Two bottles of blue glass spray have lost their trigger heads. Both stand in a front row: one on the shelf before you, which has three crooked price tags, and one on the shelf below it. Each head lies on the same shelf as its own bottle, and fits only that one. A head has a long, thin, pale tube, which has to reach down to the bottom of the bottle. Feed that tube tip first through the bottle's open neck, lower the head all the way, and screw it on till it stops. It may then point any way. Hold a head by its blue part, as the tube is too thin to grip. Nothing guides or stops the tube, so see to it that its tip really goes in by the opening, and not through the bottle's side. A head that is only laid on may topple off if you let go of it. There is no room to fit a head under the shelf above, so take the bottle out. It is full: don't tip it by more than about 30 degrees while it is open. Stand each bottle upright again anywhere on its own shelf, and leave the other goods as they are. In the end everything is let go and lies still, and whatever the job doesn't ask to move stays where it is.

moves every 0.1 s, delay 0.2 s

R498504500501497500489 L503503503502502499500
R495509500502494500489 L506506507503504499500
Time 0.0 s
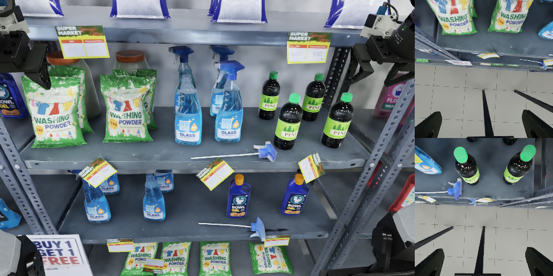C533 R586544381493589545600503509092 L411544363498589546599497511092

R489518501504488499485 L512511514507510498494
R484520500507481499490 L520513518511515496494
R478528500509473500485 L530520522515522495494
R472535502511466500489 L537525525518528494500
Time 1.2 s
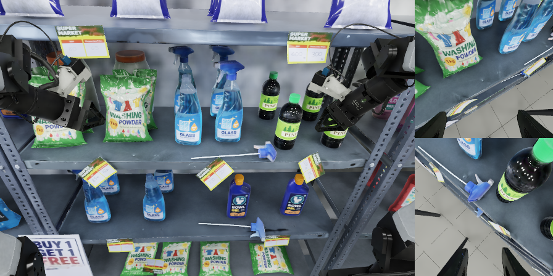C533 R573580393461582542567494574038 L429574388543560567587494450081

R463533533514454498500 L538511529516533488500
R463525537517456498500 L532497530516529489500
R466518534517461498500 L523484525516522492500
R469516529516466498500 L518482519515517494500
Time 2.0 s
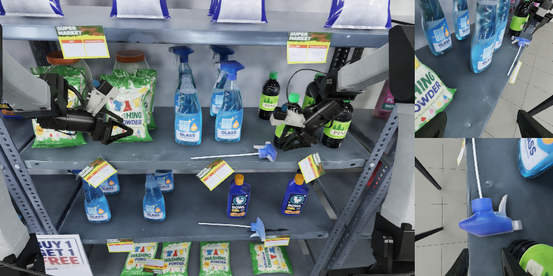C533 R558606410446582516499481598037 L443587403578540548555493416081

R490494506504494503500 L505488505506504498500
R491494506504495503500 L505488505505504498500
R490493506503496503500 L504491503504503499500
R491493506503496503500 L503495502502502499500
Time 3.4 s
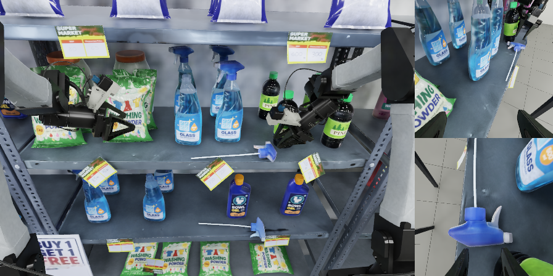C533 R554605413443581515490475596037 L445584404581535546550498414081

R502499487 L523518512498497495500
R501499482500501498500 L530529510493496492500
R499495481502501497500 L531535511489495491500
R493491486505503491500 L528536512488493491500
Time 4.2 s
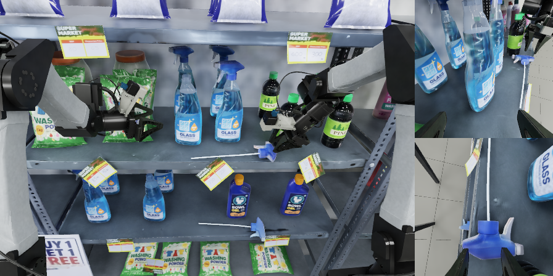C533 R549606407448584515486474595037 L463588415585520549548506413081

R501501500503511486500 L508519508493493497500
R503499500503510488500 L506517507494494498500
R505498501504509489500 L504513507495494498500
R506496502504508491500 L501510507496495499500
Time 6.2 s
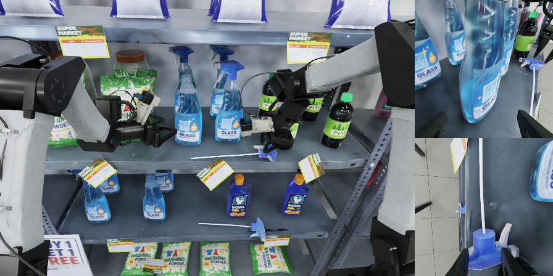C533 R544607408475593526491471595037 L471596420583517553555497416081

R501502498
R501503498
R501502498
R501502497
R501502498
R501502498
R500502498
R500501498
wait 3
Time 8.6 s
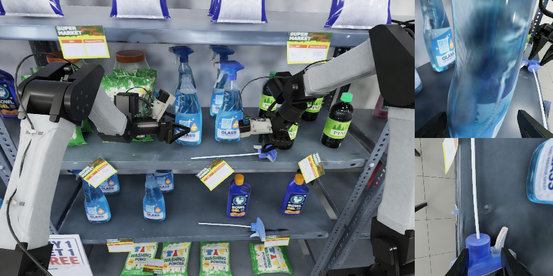C533 R543609410474592529492468594037 L482600429590518540542495409081

R497519498496499499500 L510501500502506500500
R497520498496499499500 L511502500502506500500
R497520498496499499500 L509501499502505500500
R497520498496500499500 L506500498502503500500
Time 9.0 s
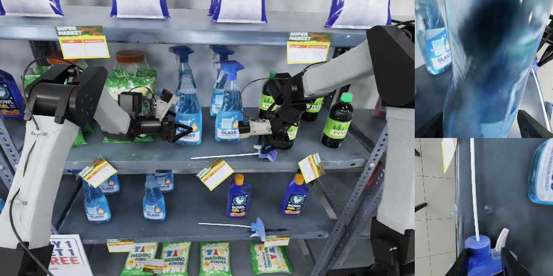C533 R543610411474592529492468594037 L485600430591518537538496408081

R498520498496500499500 L504499497502503500500
R498520497496499499500 L503499497
R497520497496499499500 L503499497
R497520497495499499500 L503500497
R497520497495499499500 L502500498
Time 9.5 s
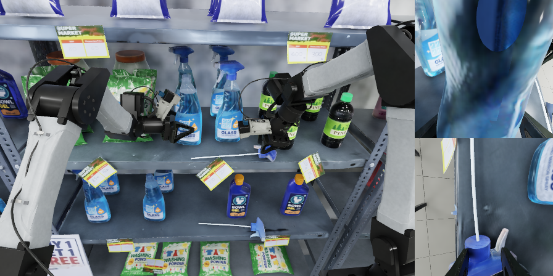C533 R543610411474592529492468594037 L486600431592517535536496407081

R497520497496499499500 L502500498
R498520498496499499500
R498520497496499499500
R497520497496499499500
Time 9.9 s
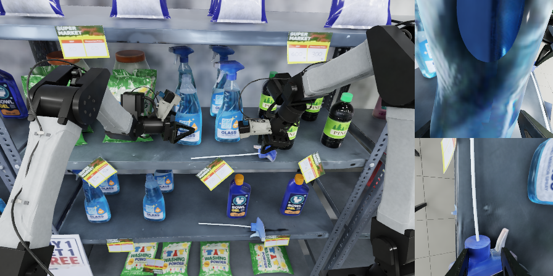C533 R543610411474592529492468594037 L486600430593517534535497406081

R497520497495499499500
R499508499495499499500
R500497500496499499500
R498498499496499499500
R494499501
R495501501
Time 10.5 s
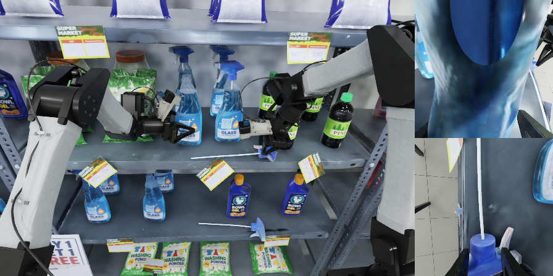C533 R543610410475593526491471595037 L487600430593517534534497406081

R495501501
R495501501
R495501501
R495501501
R495501501
R495501501
R496502502
R498504500
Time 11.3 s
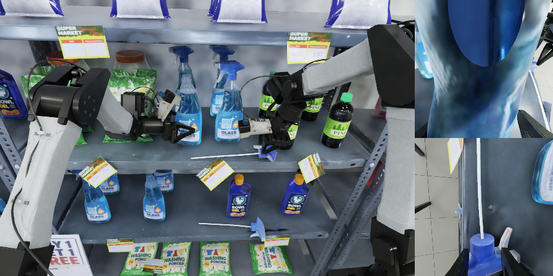C533 R543609410475593526491471595037 L487600430593517533534497406081

R499505500
R500505499
R500503499
hold
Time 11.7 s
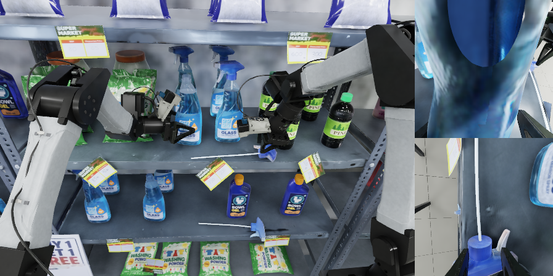C533 R542609410475593526491471595037 L487600430593517533534497406081

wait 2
R500503498
R500505496
R500508496
R500511496
R501514495
R502516494
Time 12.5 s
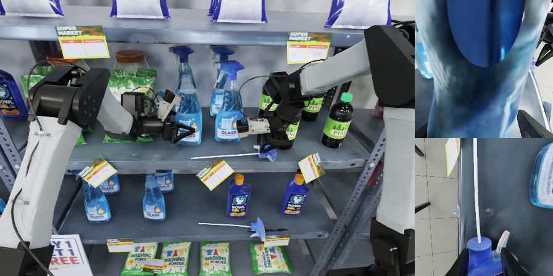C533 R542609411474593527491470595037 L487600430593517533534497406081

R502517495
R502520495
R502519496
R502519496
R502519496
R502519496
R502519496
R502519496
R502519496
R502519496
R502519496
R502519496
R502513496
R502507495497500499500
R502510495496500499500
R502513495496500498500
R502513496496500499500
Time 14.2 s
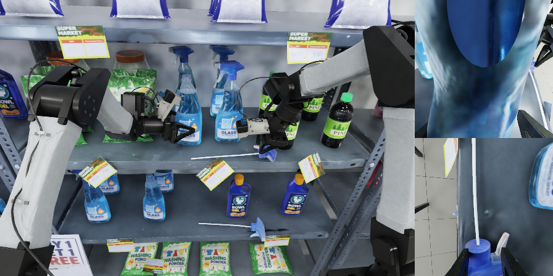C533 R541610411474593526491470595037 L487600430593517533534497406081

R502509498
R501507499
R501504501
R501502502
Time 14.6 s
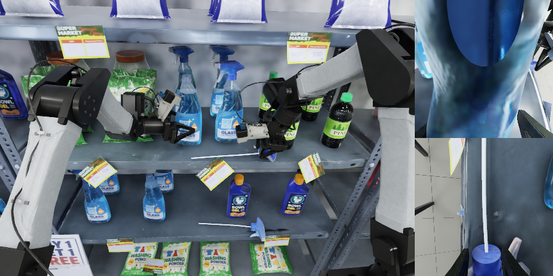C533 R542614409475594523490474596037 L487600430593517533534497406081

R500501502
R500500502
R501500502
hold
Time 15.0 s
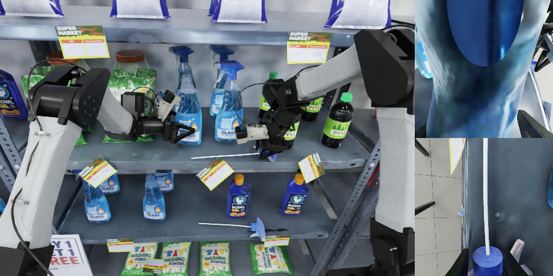C533 R542615410475594522490475596037 L487600430593517533534497406081

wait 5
R502499502501500500500
R503499503
R502499503
R501499503
R501500502
R502500501
R502500501
R502500501
R502500501
hold
hold
hold
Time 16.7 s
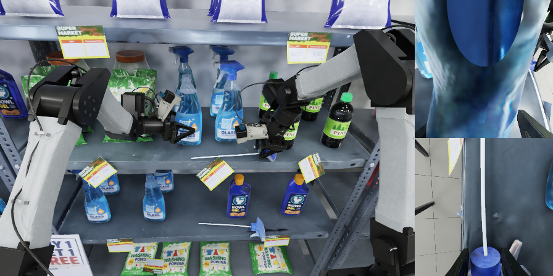C533 R542615410475594522490474596037 L487600430593517533534497406081

hold
hold
R500500499500501500463 L500500501500500500460
R500500500500501500463 L500500501500500500460
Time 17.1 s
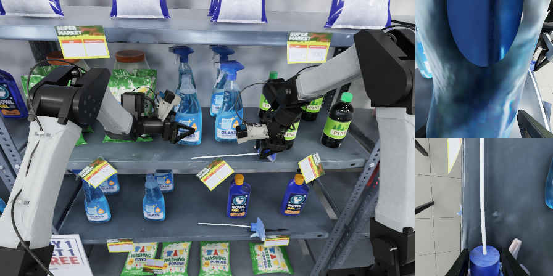C533 R542615410475594523490474596037 L487600430593517533534497406081

R500501499500501499471 L500500500500500500460
R500501499500501499471 L500500499499501500460
R500501499500501499471 L501499499499501500460
L500499499499501500460
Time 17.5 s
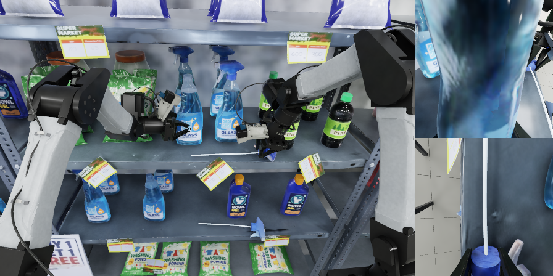C533 R542615410475594523490474596030 L486600430592517534535498406047

L500499499499501500460
hold
hold
hold
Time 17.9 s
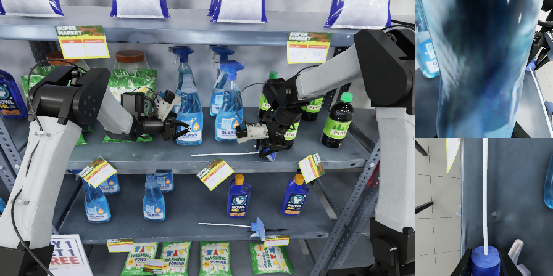C533 R542615411475594523490474596030 L486600430592517534535498406047

hold
hold
hold
hold
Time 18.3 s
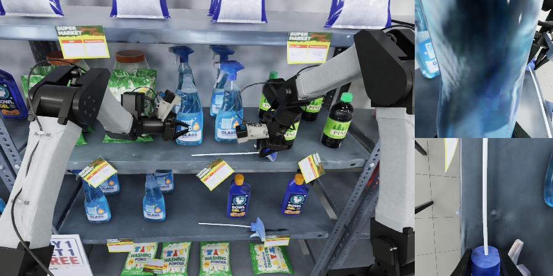C533 R542615411476594524491474596030 L486600430592517534535498406046

hold
R501498498 L500496499
R500494497 L500494499
R500488494 L499488499
R501481491 L499481498
R501472481 L495475495
R500465475 L491470493
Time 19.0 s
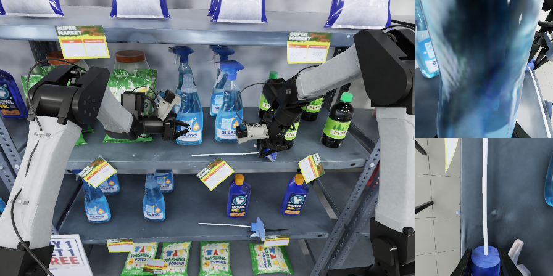C533 R543615410476595523491475596030 L486600430592518534535497406046

R500464467502503502490 L480468486504500499490
R500468461501506502490 L472466481506500498490
R504474455497514502490 L462466476507500498490
R506476455495522502490 L455466474509500499490
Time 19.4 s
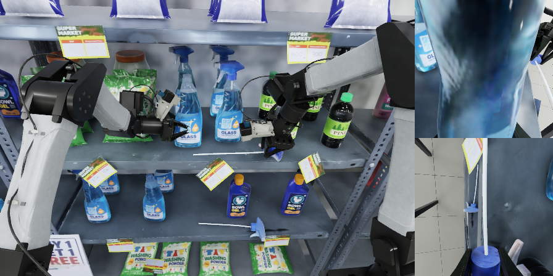C533 R544608401477595522493476597030 L485600426592521532534491407046

R508473459494531502490 L465467472508501499490
R509470463493538503490 L478469469507502499490
R509465468493543503490 L502471466504504499490
R510461470492545504490 L519474463501506498490
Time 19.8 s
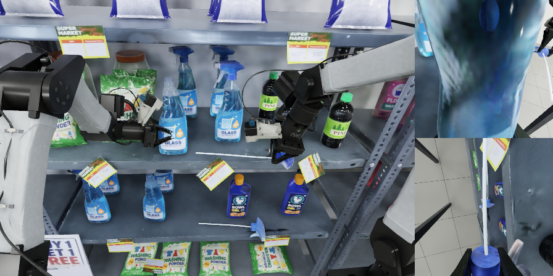C533 R546601386481596520514483598030 L473600416592522532536484408046

R509459472493546504490 L535480462500508498490
R506454476496546504490 L545485461498508498490
R504455478497546505490 L549494464498507498490
R505460478495546506490 L547502467498506499490
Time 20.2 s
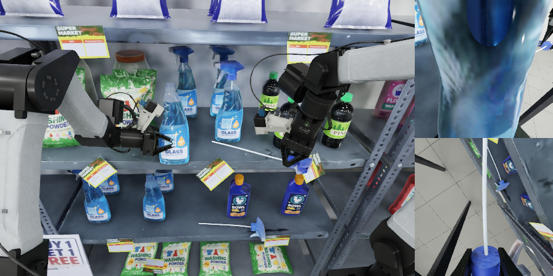C533 R550592372490599512554495584030 L478600403593524526531477408046

R505468482492544509490 L544505476502505499490
R503473485489541512490 L541510483506504500490
R500476491486538516490 L540521486507504500490
R498476495483537519490 L539531487508504501490
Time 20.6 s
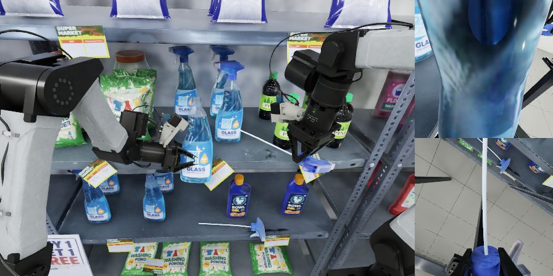C533 R553584363492600506585504553030 L495605389596526515522471407045

R494477498482535521490 L539534490511503502490
R491480499480533523490 L538533494513503502490
R488481501479532523490 L539530500517503500490
R486479502478531524490 L541527506520504499490
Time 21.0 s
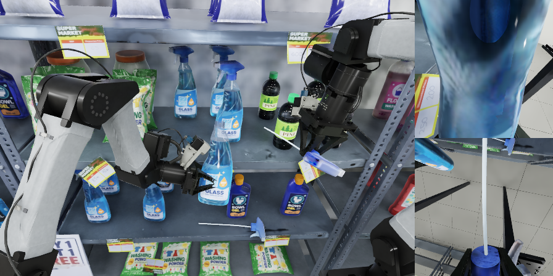C533 R555579361477597494596523514030 L508620380595529508516473405045

R484477504479531524490 L543525510522503498490
R483477505479531524490 L543524509522503497490
R483475507478531524490 L544523508521503496490
R483474508477532524490 L544524507519503495490
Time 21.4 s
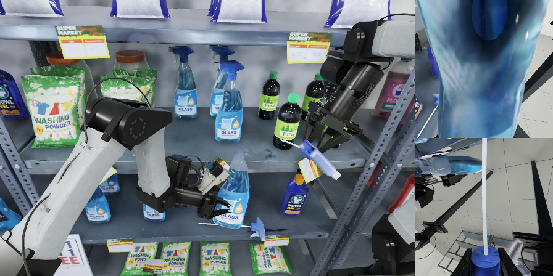C533 R554577361455588483588540474030 L521637375595532504510481402045

R485473510477532524490 L545523507517502494490
R486473509477532524490 L546522507516502492490
R489474508475531525490 L548520505514501491490
R491475506473531525490 L548518504511500490490
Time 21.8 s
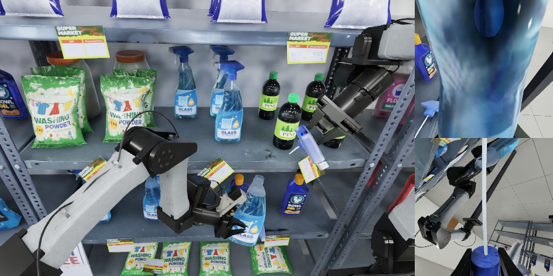C533 R551572363433572484564546438030 L533653371595531500504489401045

R495475506473531525490 L546513504508499489490
R498474507473531526490 L544508505507499488490
R502472506473531526490 L536498509506498489490
R504469506474531526490 L529490513506497490490
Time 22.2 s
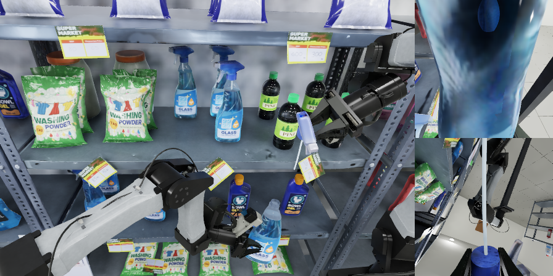C533 R551568365416553494530537412030 L546669365596528496499492400045

R505472505478528523490 L521480517507496490490
R506477504481525521490 L517475519508496491490
R505486504486519517490 L513473519508496492490
R503493504490514514490 L513473518508496492490
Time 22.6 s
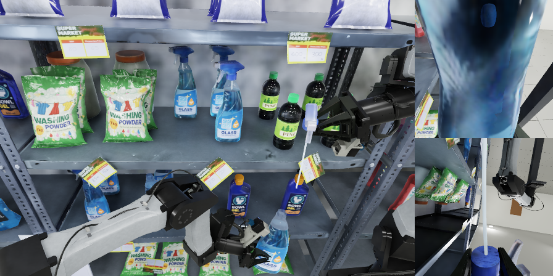C533 R553564366407535510495514401030 L552675363597525495498491400045

R501496503494508510490 L513473518508497492490
R500497501497505507490 L513473518509497492490
R500495501500504505490 L510476515508497493490
R500493501501503504490 L506483510505498496490
